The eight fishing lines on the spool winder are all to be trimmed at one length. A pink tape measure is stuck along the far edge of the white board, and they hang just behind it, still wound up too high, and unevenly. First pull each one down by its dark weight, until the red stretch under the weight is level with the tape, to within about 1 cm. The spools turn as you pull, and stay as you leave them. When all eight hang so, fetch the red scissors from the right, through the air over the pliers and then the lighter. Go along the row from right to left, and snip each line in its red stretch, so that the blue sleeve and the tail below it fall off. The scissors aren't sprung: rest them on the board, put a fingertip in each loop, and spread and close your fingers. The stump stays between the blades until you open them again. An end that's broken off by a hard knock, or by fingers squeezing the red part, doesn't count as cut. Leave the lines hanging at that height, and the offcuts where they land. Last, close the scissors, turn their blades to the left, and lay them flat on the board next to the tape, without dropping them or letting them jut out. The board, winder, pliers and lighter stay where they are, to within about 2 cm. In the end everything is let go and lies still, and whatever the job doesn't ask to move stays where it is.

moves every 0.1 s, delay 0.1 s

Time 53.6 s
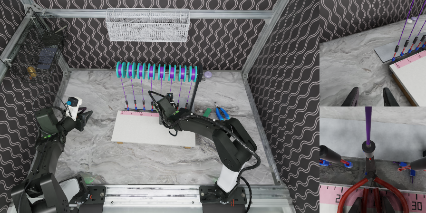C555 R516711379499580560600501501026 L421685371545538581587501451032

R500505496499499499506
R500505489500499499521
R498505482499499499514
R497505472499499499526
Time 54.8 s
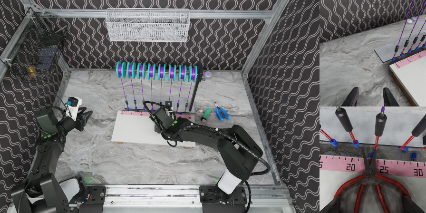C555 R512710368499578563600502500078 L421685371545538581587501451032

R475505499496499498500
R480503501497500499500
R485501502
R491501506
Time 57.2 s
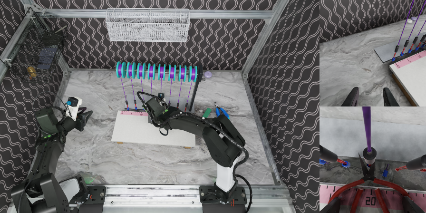C555 R506711380499580560600501500078 L421685371545538581587501451032

hold
hold
hold
hold
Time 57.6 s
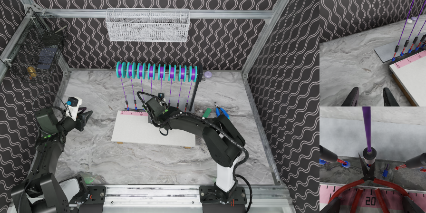C555 R506711380499580560600501500078 L421685371545538581587501451032

hold
hold
hold
hold
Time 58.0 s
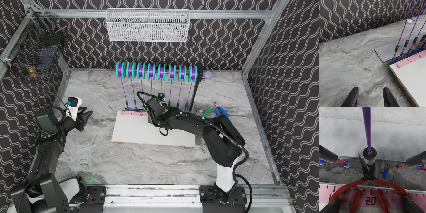C555 R506711380499580560600501500078 L421685371545538581587501451032

R500500500500500500460
R500500500500500500460
R501500500500500500460
R501500500500500499469
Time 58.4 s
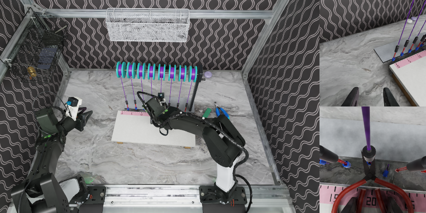C555 R506711380499580561600501500030 L421685371545538581587501451032

R501500499500500499478
R501500499500500499484
R501500499500500499484
R501500499500500499484
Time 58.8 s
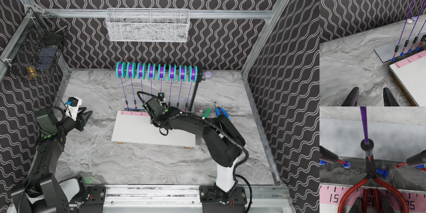C555 R506711380499580561600501500025 L421685371545538581587501451032

R501502497499499499514
R500503495499499499506
R500503489499499499522
R498503482499499499515
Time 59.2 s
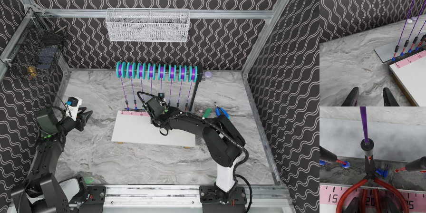C555 R506711380500579561600500500036 L421685371545538581587501451032

R498503472499499500526
R495504464498498500516
R494504463497498500523
R495504467497499500515
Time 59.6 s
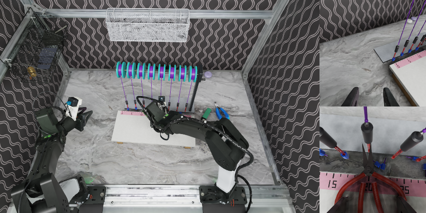C555 R506711374500578562600500500067 L421685371545538581587501451032

R493504476497500500508
R490504481497500500500
R484504487496499500500
R478504492496499499500
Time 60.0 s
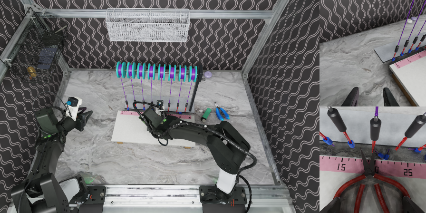C555 R504710369500578563600500500078 L421685371545538581587501451032

R472503497496499500500
R469503501
R475502502
R480501503
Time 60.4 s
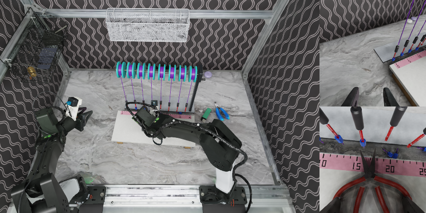C555 R498711370501579561600499500078 L421685371545538581587501451032

R487501507
R491500513
R493500518
R495501520
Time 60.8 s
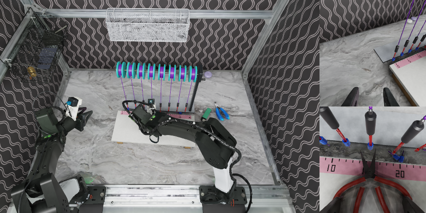C555 R495711372501580560600499500078 L421685371545538581587501451032

R496501519
R495501516
R494502512
R494502512
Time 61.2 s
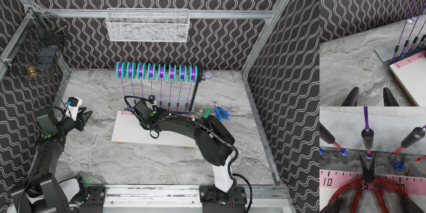C555 R496711376501580560600499500078 L421685371545538581587501451032

R494502512
R494502514
R495502515
R495504513
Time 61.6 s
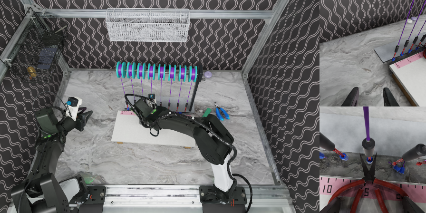C555 R496711379500580560600499500078 L421685371545538581587501451032

R495504510
R495503507
R495503506
R495502506
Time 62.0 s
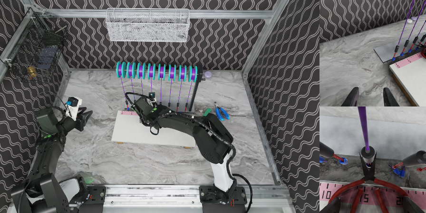C555 R496711380500580560600499501078 L421685371545538581587501451032

R500500500500500500500
R500500500
hold
hold
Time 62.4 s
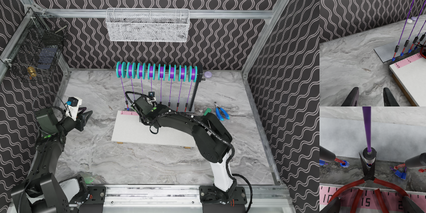C555 R495711381500580560600500501078 L421685371545538581587501451032

hold
hold
hold
hold
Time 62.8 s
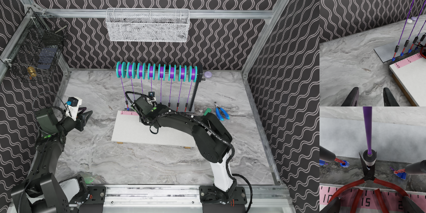C555 R495711381500580560600500501078 L421685371545538581587501451032

hold
hold
hold
hold
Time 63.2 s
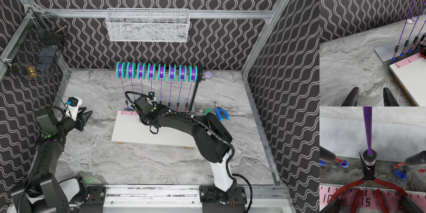C555 R495711381500580560600500501078 L421685371545538581587501451032

hold
R501500499500500500460
R501500499500500500460
R501500499500500500460
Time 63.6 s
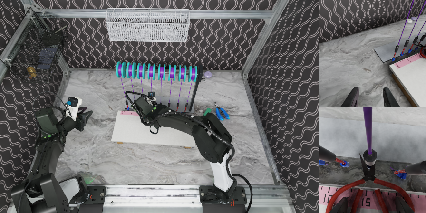C555 R495711381500580560600500501039 L421685371545538581587501451032

R501500499500500500469
R500500500500500500478
R500500500500500500486
R500500500500500500486
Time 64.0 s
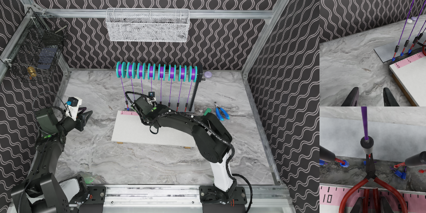C555 R495711381500580560600500501022 L421685371545538581587501451032

R500500500500500500486
R500501498500500500514
R500502496500499500509
R499502489500499501524
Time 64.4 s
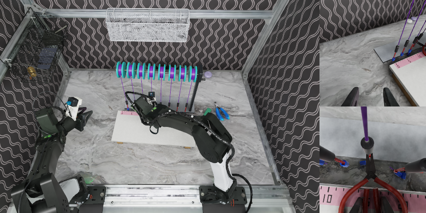C555 R495711381500580560600499501028 L421685371545538581587501451032

R498502482500499501516
R496502471499499501526
R492503461498498502517
R491503459497498501523
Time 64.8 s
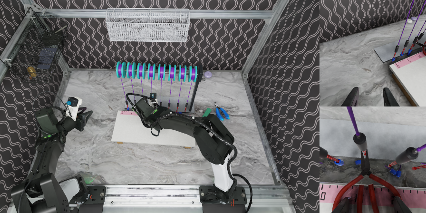C555 R497711378502578562600498499063 L421685371545538581587501451032

R493503463497498501515
R492503475496499501508
R490503482496500501500
R483503488496499500500
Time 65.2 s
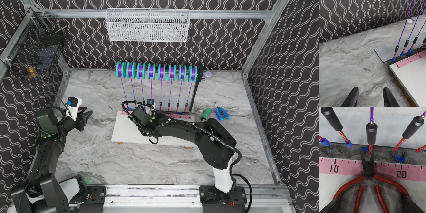C555 R494710371501578563600500499078 L421685371545538581587501451032

R475502492496499500500
R470502497497499501500
R470502500
R476500501
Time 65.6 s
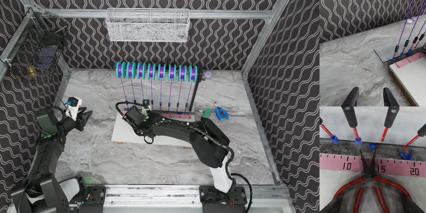C555 R489711371501579561600498500078 L421685371545538581587501451032

R480500502
R488500507
R492500513
R494500517
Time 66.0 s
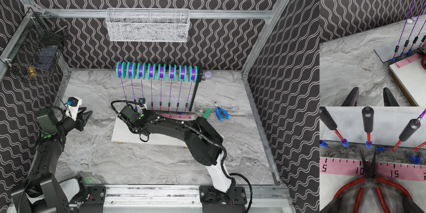C555 R485711372501580560600498500078 L421685371545538581587501451032

R495499520
R496501519
R497501517
R496502511
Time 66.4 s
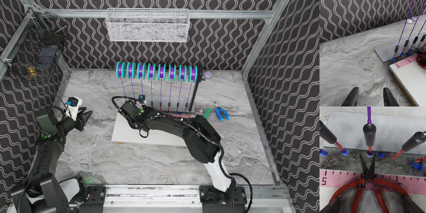C555 R484711377501580560600499500078 L421685371545538581587501451032

R496502511
R496502512
R496502514
R497502514
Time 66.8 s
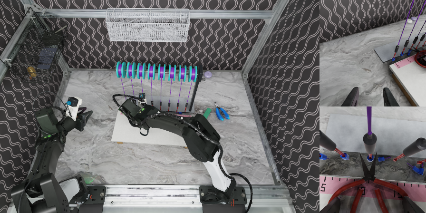C555 R484711379501580560600499500078 L421685371545538581587501451032

R497501513
R497501510
R496501507
R496501505
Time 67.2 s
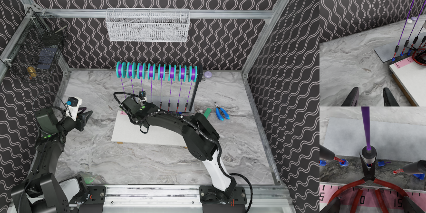C555 R484711382500580560600499500078 L421685371545538581587501451032

R496501505
R500500500500500500500
hold
hold
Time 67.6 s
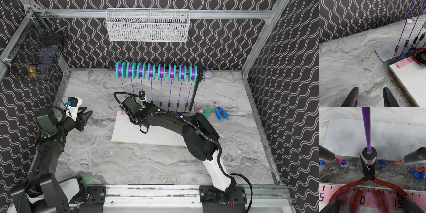C555 R484711382500580560600499500078 L421685371545538581587501451032

hold
hold
hold
hold
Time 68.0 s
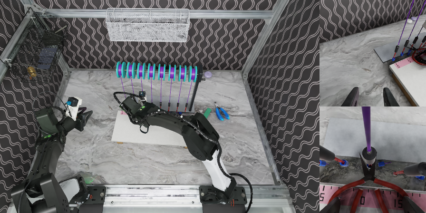C555 R484711382500580560600499500078 L421685371545538581587501451032

hold
hold
hold
hold
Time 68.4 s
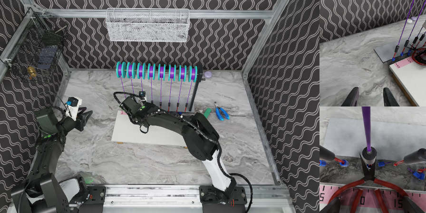C555 R484711382500580560600499500078 L421685371545538581587501451032

hold
hold
hold
hold
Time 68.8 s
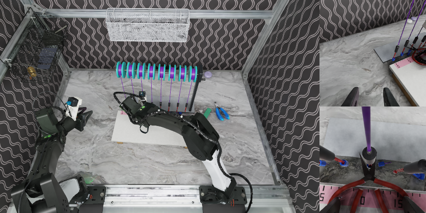C555 R484711382500580560600499500078 L421685371545538581587501451032

hold
hold
hold
hold
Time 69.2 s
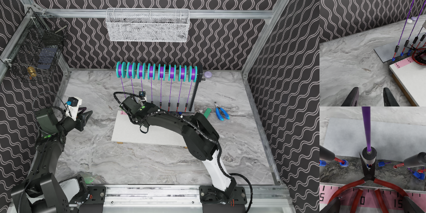C555 R484711382500580560600499500078 L421685371545538581587501451032

hold
hold
hold
hold
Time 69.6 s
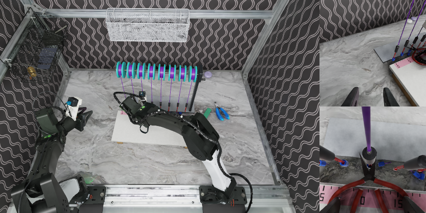C555 R484711382500580560600499500078 L421685371545538581587501451032

hold
hold
hold
hold
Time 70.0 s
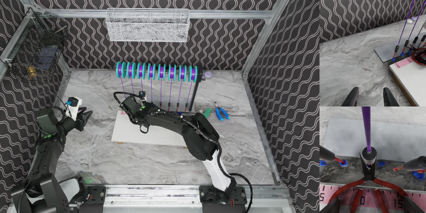C555 R484711382500580560600499500078 L421685371545538581587501451032

hold
hold
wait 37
R500500500500500500460
R500500500500500500460
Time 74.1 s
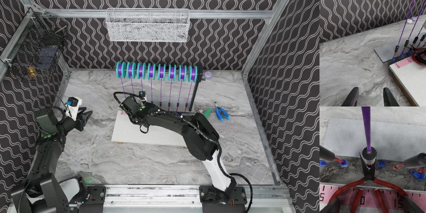C555 R484711382500580560600500500060 L421685371545538581587501451032

R501499500500500500460
R501499500500500499469
R501499500500500499478
R501499500500500499484
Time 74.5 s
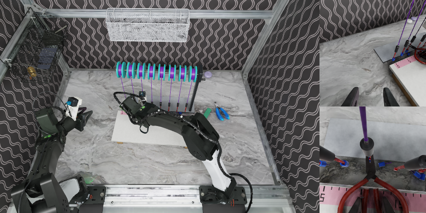C555 R484711382500580560600500500025 L421685371545538581587501451032

R501499500500500499484
R500499500500500500484
R500499498500499500514
R500499496500499501506
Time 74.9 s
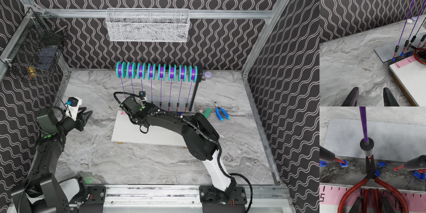C555 R484711382500580560600500500026 L421685371545538581587501451032

R500499489500499501522
R497500482500499501515
R495500473499499502526
R491501465499498502516
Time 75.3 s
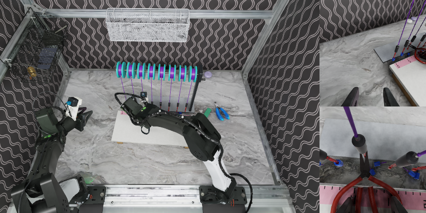C555 R487711381503579561600498498056 L421685371545538581587501451032

R490501463498497503523
R489501465498497503515
R487501474497499503508
R483501482497499503500
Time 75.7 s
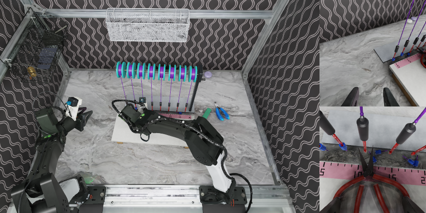C555 R486710373502578562600498500078 L421685371545538581587501451032

R476501488497499503500
R469501493498499503500
R465501499499499503500
R465502502499499504500
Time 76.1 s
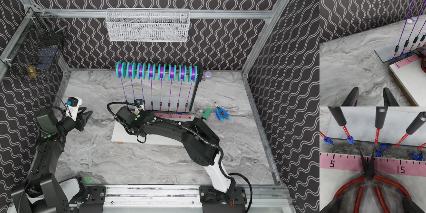C555 R480710371503580560600497500078 L421685371545538581587501451032

R471501503499499504500
R477499504499500504500
R484499507499500503500
R488501513500499503500
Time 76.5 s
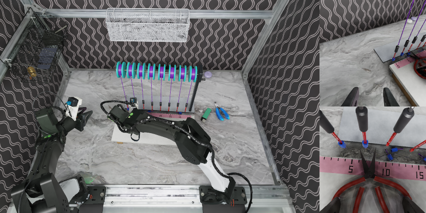C555 R475711373503580560600497500078 L421685371545538581587501451032

R491501517500499504500
R492502519500499504500
R493504521501500504500
R493504519501499503500
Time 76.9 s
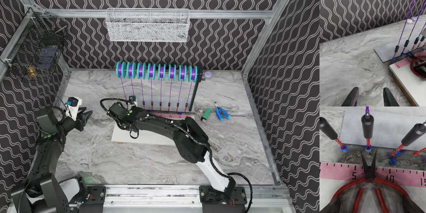C555 R474711376502581559600497501078 L421685371545538581587501451032

R492504514501499503500
R492502513501499503500
R492502514501499503500
R493504515501499503500
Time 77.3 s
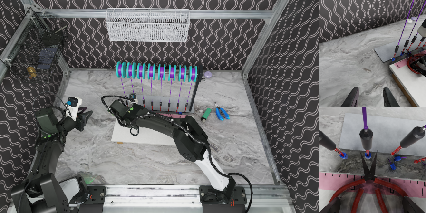C555 R474711379502581559600497501078 L421685371545538581587501451032

R493503516
R494505513
R493505511
R493504508
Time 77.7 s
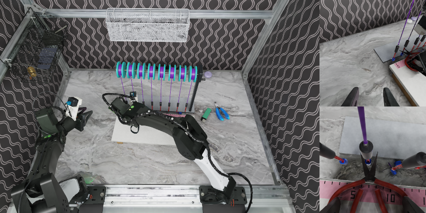C555 R474711381501580559600498501078 L421685371545538581587501451032

R493504507
R493503507
R500500500500500500500
R500500500
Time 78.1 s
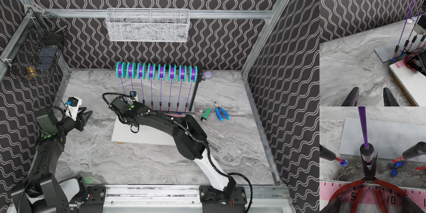C555 R474711382501580559600498501078 L421685371545538581587501451032

hold
hold
hold
hold
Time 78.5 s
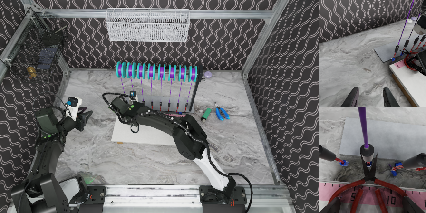C555 R474711382501580559600498501078 L421685371545538581587501451032

hold
hold
hold
hold
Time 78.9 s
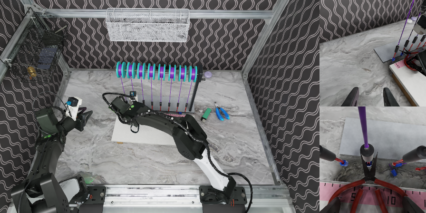C555 R474711382501580559600498501078 L421685371545538581587501451032

hold
hold
hold
R500500500500500500460
